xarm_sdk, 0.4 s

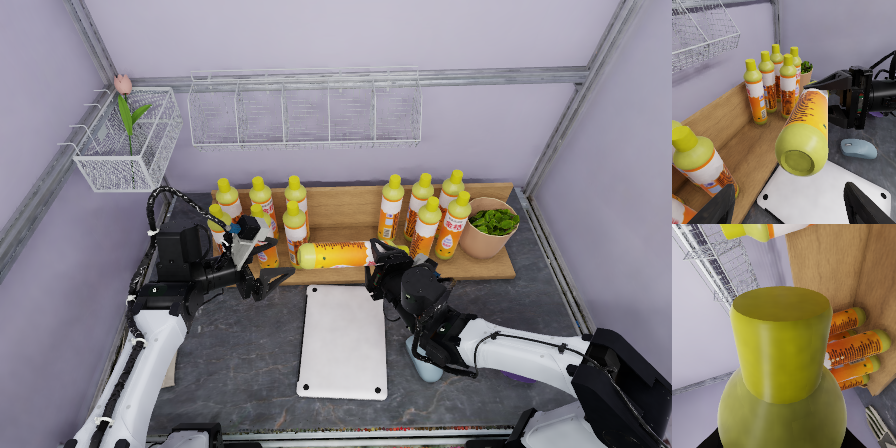R 351 -23 237, 91 40 -12, -22 22 -95, 45. L 300 158 292, 46 -84 -29, -87 -49 1, 76. Camera -118 55 898, 64 -1 -77, -1 -100 0
right.set_servo_cartesian([350.6, -23.2, 237.3, -97.3, 16.7, -68.2])
right.set_gripper_position(413)
left.set_servo_cartesian([300.5, 157.9, 292.3, 178.3, -73.2, -59.2])
left.set_gripper_position(693)

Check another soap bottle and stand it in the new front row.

right.set_servo_cartesian([350.1, -22.2, 237.2, -97.3, 16.3, -67.8])
right.set_gripper_position(4)
left.set_servo_cartesian([306.5, 122.5, 280.6, 178.2, -73.2, -65.8])
left.set_gripper_position(696)
